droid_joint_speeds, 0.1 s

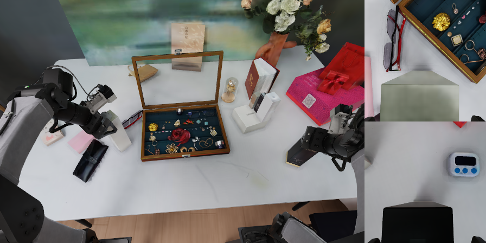R joints -39 64 55 -46 -6 -10, 244 -448 168, 50 -26 -83, -45 -89 0, 84. L joints 4 94 86 -62 23 45, 369 246 180, 32 -36 -88, -71 -70 2, 85. Camera -13 0 696, 58 -3 -82, -7 -100 -2

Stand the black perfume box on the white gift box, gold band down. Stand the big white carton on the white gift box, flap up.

[0.02, 0.02, 0.00, 0.02, 0.01, 0.01, 0.08, 0.00, 0.00, -0.03, 0.04, 0.00, 0.00, 0.06]
